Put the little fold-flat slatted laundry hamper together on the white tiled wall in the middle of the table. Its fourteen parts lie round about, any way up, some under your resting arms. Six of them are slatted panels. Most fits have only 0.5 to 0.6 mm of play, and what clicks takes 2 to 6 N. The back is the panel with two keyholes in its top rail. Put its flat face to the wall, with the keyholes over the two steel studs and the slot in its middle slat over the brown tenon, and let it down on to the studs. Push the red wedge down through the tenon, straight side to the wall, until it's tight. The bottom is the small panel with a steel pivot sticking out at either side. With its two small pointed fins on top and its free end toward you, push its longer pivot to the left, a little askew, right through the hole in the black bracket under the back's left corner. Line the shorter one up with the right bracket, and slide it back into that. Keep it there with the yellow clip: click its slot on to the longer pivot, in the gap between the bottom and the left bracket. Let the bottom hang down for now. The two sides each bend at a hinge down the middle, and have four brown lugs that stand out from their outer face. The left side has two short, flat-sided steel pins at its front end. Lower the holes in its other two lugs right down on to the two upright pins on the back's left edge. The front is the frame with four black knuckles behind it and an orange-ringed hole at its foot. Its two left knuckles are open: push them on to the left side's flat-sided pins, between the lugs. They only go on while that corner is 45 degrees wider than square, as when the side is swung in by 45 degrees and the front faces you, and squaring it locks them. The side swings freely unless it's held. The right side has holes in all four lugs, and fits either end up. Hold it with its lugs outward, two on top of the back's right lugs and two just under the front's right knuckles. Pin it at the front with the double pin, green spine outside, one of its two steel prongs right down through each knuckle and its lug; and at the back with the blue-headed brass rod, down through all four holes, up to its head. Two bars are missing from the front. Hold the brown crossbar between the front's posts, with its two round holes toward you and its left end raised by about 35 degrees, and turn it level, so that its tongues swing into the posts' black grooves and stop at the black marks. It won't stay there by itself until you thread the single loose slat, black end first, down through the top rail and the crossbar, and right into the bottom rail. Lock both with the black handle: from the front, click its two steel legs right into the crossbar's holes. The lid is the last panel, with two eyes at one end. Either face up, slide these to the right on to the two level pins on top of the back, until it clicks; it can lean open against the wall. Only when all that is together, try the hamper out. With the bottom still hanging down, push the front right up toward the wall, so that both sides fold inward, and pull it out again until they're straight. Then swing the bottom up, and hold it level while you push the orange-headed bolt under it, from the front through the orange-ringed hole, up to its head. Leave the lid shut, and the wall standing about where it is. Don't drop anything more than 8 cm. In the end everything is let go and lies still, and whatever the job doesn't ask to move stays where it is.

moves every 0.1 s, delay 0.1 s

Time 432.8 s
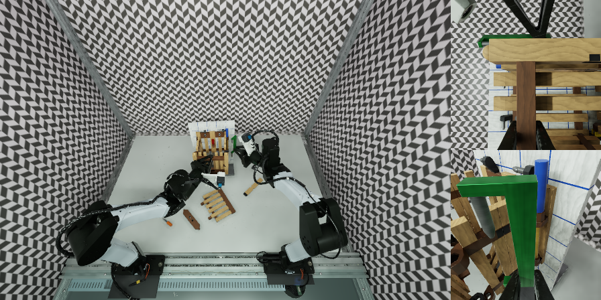C551 R510664386427525564566501575012 L485659372547498588500600502014

L503499505500496500490
L504499503
L505500503
L506499502
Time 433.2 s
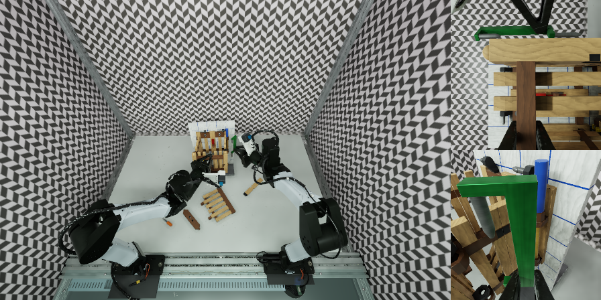C551 R510664386427525564566501575012 L484659373544498590500600502014

L506499502
L504499502
L501499502
hold
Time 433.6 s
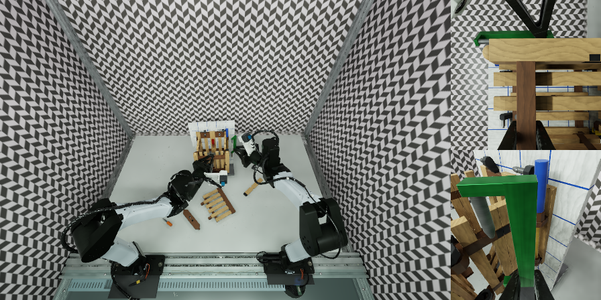C551 R510664386427525564566501575012 L486659373544498590500600502014

hold
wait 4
L499500501
L498499502499500500490
L498499502
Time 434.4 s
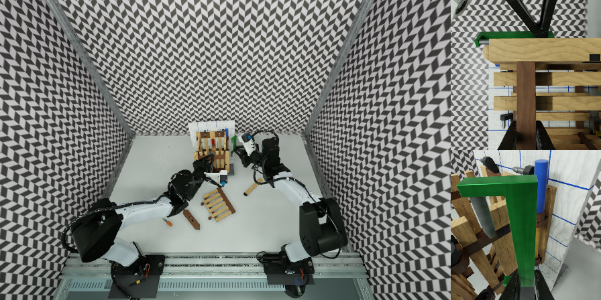C551 R510664386427525564566501575012 L486659373544499590500600501014

L498499502
L498499501
L498499501
L498499501
L498499501
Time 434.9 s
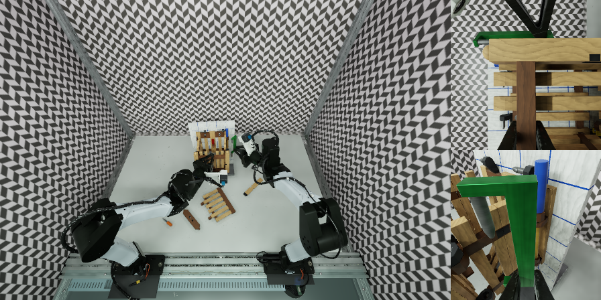C551 R510664386427525564566501575012 L486659373544499590500600501014

L498499501
L498499500
hold
L501498498
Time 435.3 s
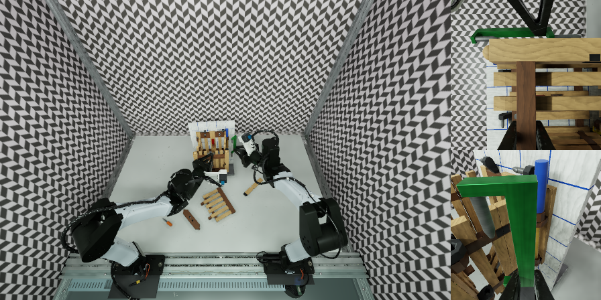C551 R510664386427525564566501575012 L485659374543500590499600501014

L501498498
L500498498
L500498498
L500498499
L500498499
L500498499
L500498499
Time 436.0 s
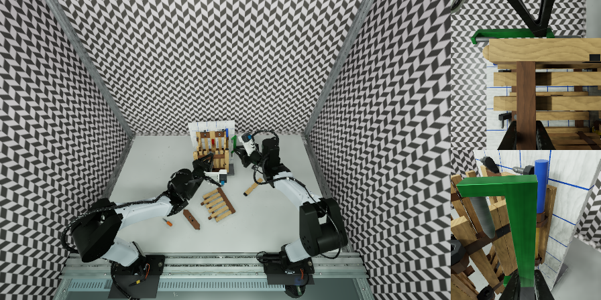C551 R510664386427525564566501575012 L486659373544500590500600501014

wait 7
L500499499
hold
hold
hold
hold
hold
R495500496
R491500492
R491500492
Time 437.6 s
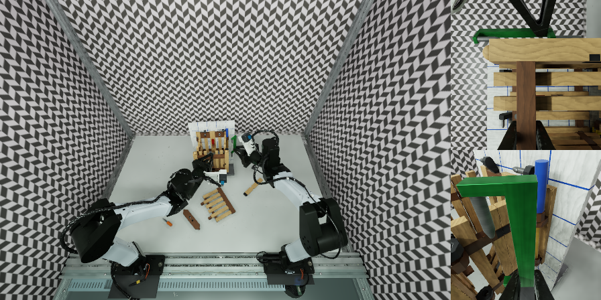C551 R509664386427525563566500575012 L485659373544500590500600500014

R492500490500501501490
R495500490
R495501489
R496500490
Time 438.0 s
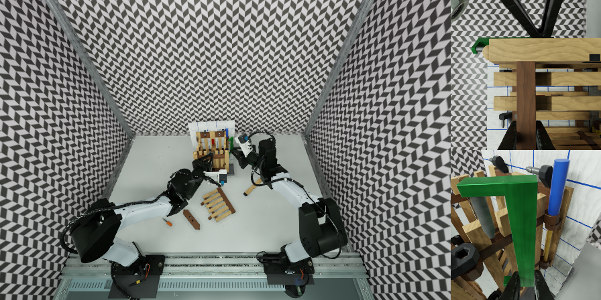C551 R506664384426526563565501576012 L485659373544500590500600500014

R497499491
R497498491
R496499489
R497499490500502501490
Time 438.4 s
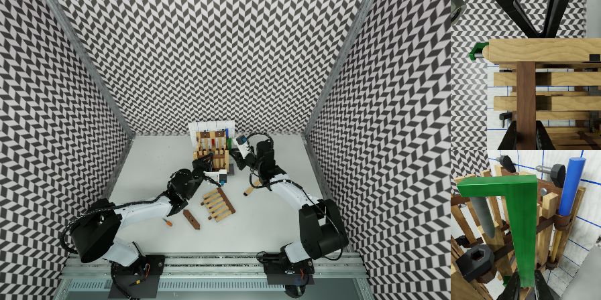C551 R504664382426525563565501576012 L485659373544499590500600501014

R500500492
R502500494
R502500495
R502499494
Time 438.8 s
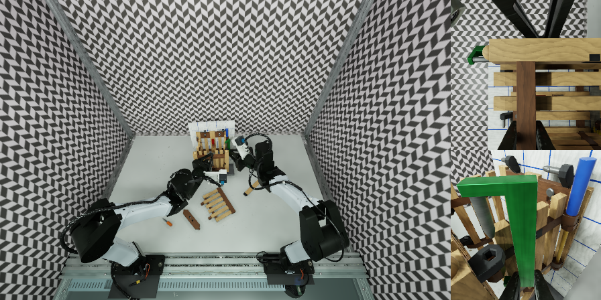C551 R503664381426525563565502576012 L485659373544499590500600501014

R502499494
R501499495
R501499498
hold
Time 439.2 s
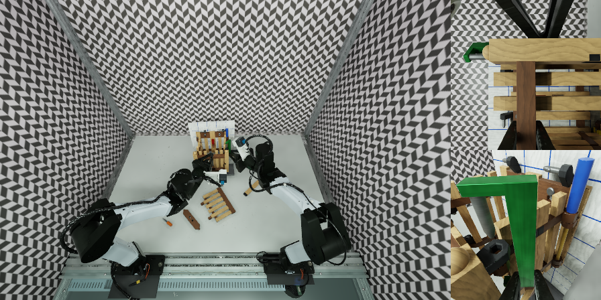C551 R504664380427525564566502575012 L485659373544499590500600501014

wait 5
R501500501
R502499501
R502500502
R502500502
hold
hold
R501501501
R501503501
R500503500
R500503500
R500503500
R500503500
R501503500
R500503500
R500502501
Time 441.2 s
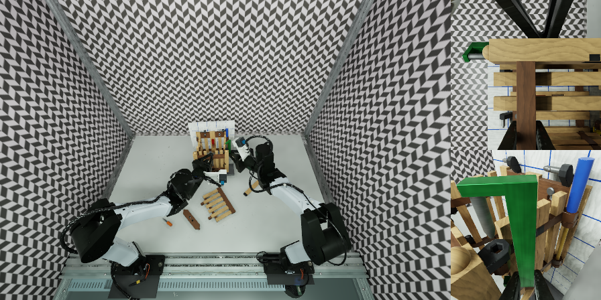C551 R504664380427525564566502575012 L485659373544499590500600501014

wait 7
R500502500
R500502500
R500503500
R500505500
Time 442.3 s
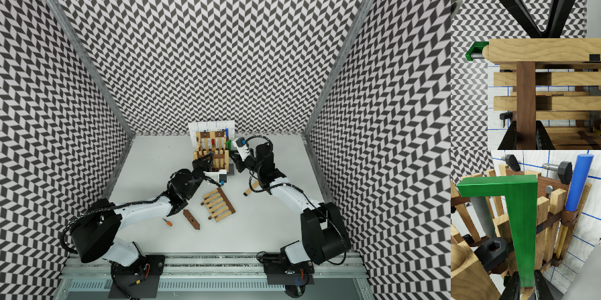C551 R504664380427524564566502575012 L485659373544499590500600501014

R500507499
R500508499
R500508499
R500507499
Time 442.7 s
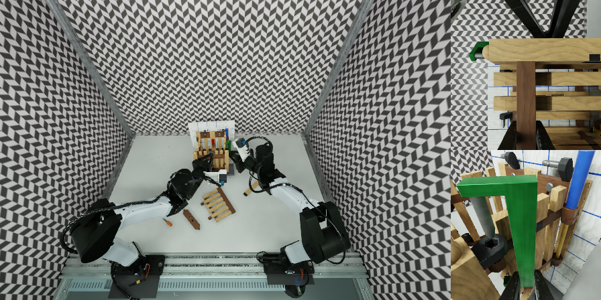C551 R504666380427524564566502575012 L485659373544499590500600501014

R500506499
R500505499
R500504499
R501504499
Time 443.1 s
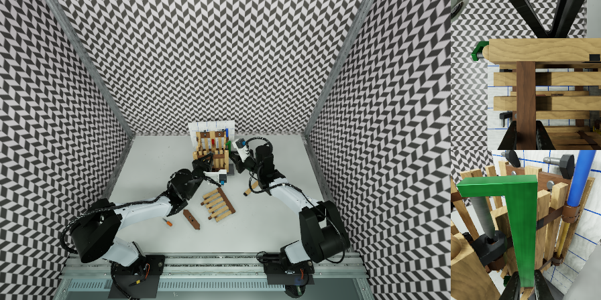C551 R504666380427524564566502575012 L485659373544499590500600501014

R501504499
R500504499
R500502500
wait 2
R500504501499500499509
R499506501498499498500
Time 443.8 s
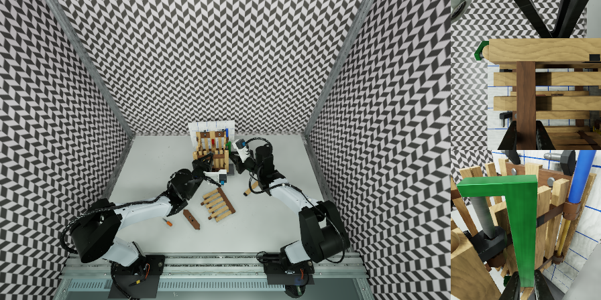C551 R504667380427525564566502575012 L485659373544499590500600501014

R499508500498500498500
R500508500
R500509500
R500511500
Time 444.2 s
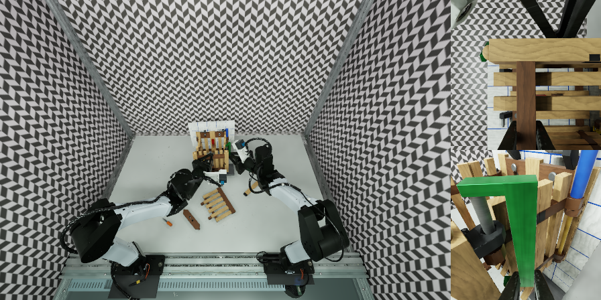C551 R504668380427525563565502576012 L485659373543499590500600501014

R500510500
R500507500
R500505500
R500505500
